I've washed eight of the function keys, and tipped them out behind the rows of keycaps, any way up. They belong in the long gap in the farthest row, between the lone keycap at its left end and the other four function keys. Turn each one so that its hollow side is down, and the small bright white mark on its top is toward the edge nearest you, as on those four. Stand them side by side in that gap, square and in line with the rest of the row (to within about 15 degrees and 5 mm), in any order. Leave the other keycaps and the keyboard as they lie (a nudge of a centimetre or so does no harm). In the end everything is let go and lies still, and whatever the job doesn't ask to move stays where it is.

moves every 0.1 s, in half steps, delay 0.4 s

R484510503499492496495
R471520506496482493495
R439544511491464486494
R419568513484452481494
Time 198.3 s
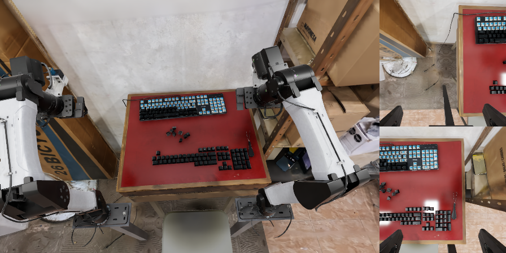C556 R551638368496587549600501505094 L399641362497590543600500507095

R402586512479444478494
R398592509479442476494
R395592507481440477494
R397592505481438477494
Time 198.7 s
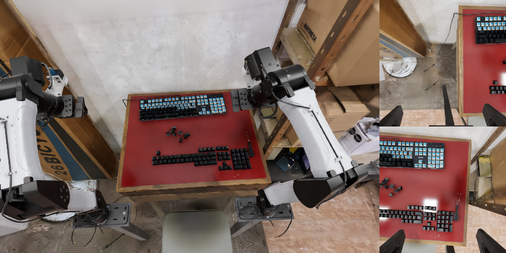C556 R541644369493590543597497523086 L399641362497590543600500507095

R398592503479438478494
R400594502479438478494
R400590502479440480494
R401582504480442482494
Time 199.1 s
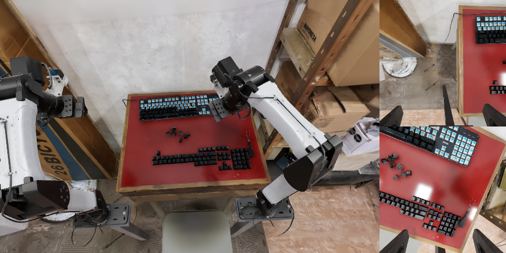C556 R526657370492594532587491549078 L399641362497590543600500507095

R402582502480442484494
R404586499480442482494
R409594496478442482494
R411598496478444482494
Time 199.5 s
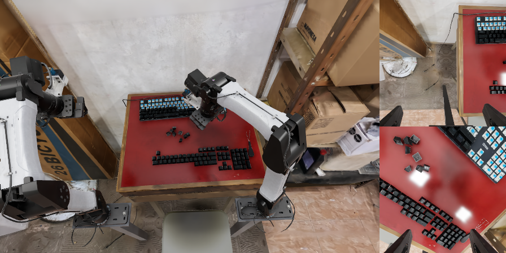C556 R509673372496598519566488574070 L399641362497590543600500507095

R431592494480454484494
R447584491483462485494
R478562484485474487494
R496546482487484488494
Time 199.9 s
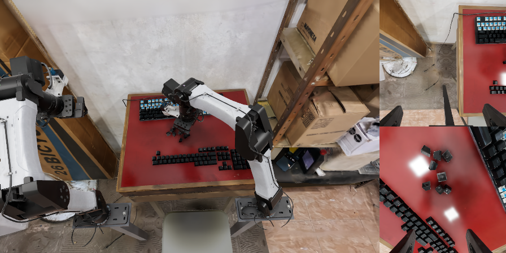C556 R490691375500600510540491591061 L399641362497590543600500507095

R509530482488492490494
R509524482490494492494
R509520484490496492494
R507518484491496494494
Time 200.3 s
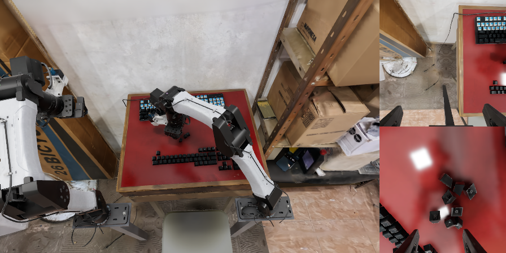C556 R484700375503600506528494596052 L399641362497590543600500507095

R507516484493496493494
R507514484493496493494
R507514484493498493494
R509514484493498493494
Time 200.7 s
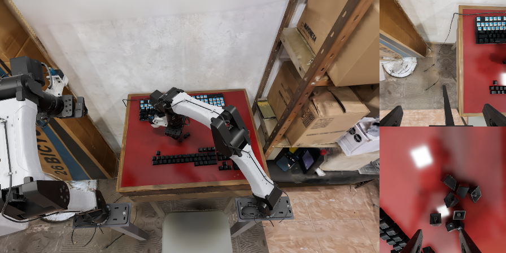C556 R484701375504600505528494596045 L399641362497590543600500507095

R509512484493498493494
R507508486493498495494
R508504488495498495495
R505502493
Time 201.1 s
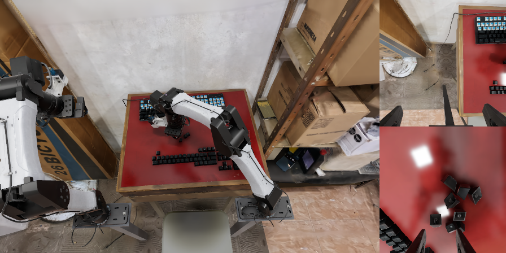C556 R484702375504600505527494596036 L399641362497590543600500507095

R504500497
hold
hold
hold
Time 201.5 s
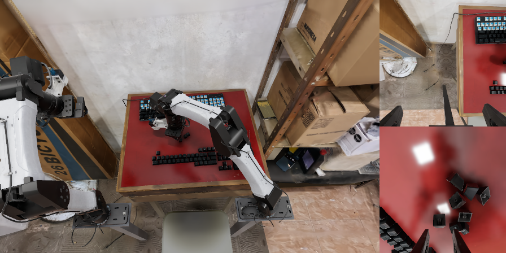C556 R485703373507600502526497596030 L399641362497590543600500507095

R498498502
R498498502
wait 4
R500510502498500498500
R502522502497500496500
R502524500
R504520499
R504516499497500496500
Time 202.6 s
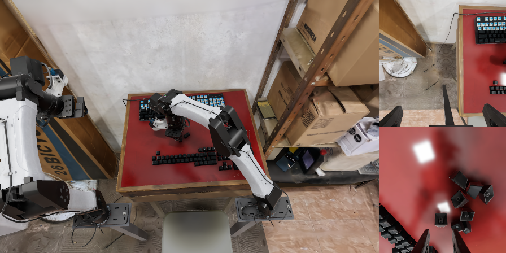C556 R485703373507600501526497597030 L399641362497590543600500507095

R502516500
R502518500
R502518502498500498500
R500516502
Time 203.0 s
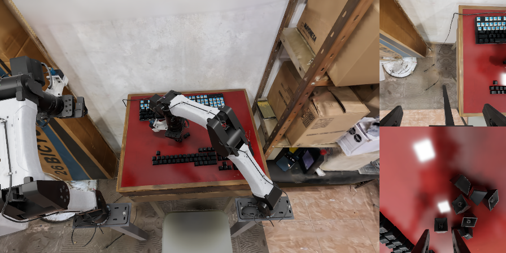C556 R485705373509600500526498597030 L399641362497590543600500507095

R500518502498500498500
R500520502
R500520502498500498500
R499514504
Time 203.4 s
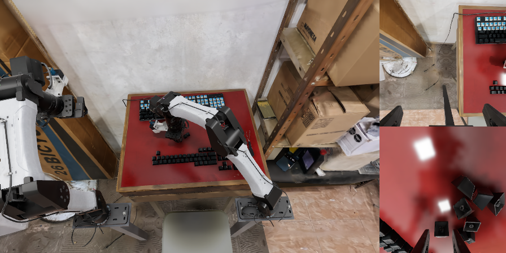C556 R486708372510600499526498597030 L399641362497590543600500507095

R499510504
R499504504
R499502504
R499502504
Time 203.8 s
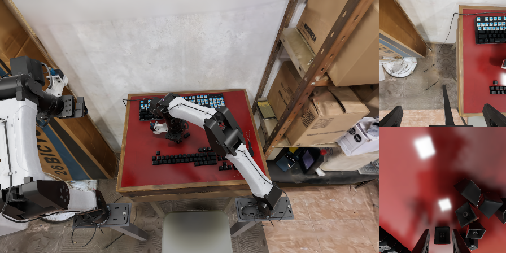C556 R486710372511599498526499597030 L399641362497590543600500507095

R499502504
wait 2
R498502500500500500495
R498502500500500500495
R500502500500500500494
R502500500500500500494
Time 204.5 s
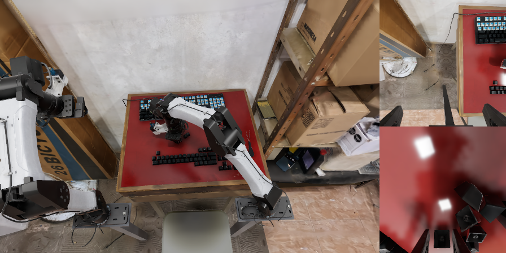C556 R486710372511599498525499597030 L399641362497590543600500507095

R500500500500500500494
R502500498500500500494
R502500498500500500494
R502500498500500500494
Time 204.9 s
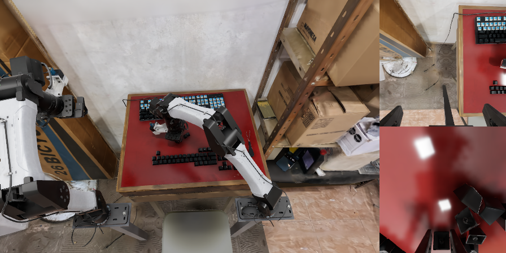C556 R485711373511599498525499597021 L399641362497590543600500507095

R502500498500500500494
R502500498500500498495
R502500500500502500495
R502474500503502504507 L516498517512522508495
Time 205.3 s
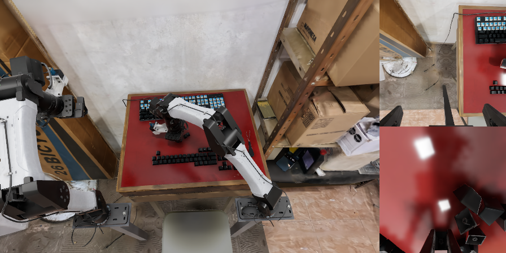C556 R485711373511599498525499597016 L399641362497590543600500507095

R502450500506500507500 L530496535525544513495
R500434498508500511500 L561506540537572521494
R498422500511500512500 L586506539546590525494
R491416496502540518500 L606510537553602528494
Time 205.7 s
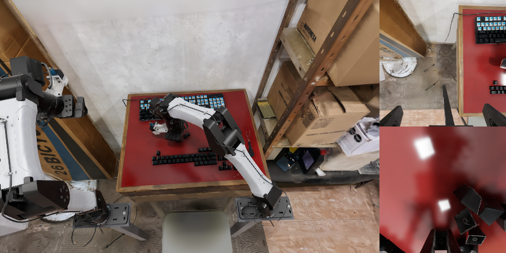C556 R485711373511599498525499597016 L399642362497590543600500506093

R489422488490578522500 L612510538557606531494
R490428492479616525500 L614512540562604532494
R493426504471638526500 L614510540564604532494
R493422514467650527500 L614504540570600532494
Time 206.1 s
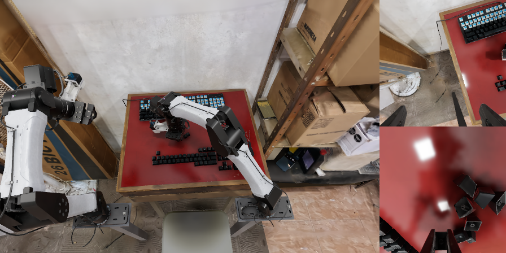C556 R485705372507600500528498596016 L410647365508584554594512468084

R491420514461654527500 L616500537576600531494
R489422508453652522500 L619500535580598530494
R485424507447652521500 L619496533584596530494
R486428509438650517500 L621492532589592526494
